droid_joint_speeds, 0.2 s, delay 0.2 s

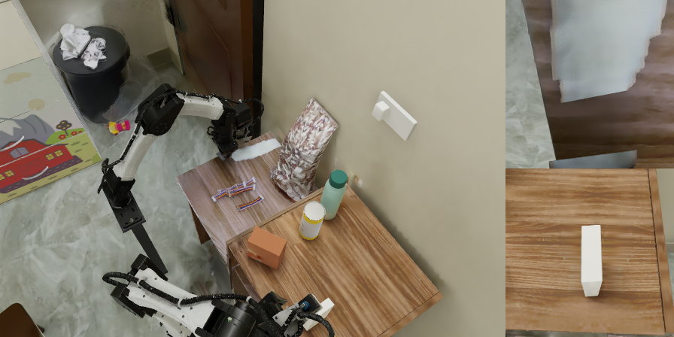R joints -60 74 91 -81 -39 -52, 220 -416 401, 71 3 -70, 4 -100 0, 93. L joints 3 131 91 -52 0 6, 410 272 52, -4 1 -100, -6 -100 0, 39. Camera 46 -520 1285, 28 46 -84, 85 -52 0

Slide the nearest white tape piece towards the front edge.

[0.00, 0.00, 0.00, 0.00, 0.00, 0.00, 0.00, 0.00, -0.35, -0.52, 0.22, -0.01, 0.72, 0.66]
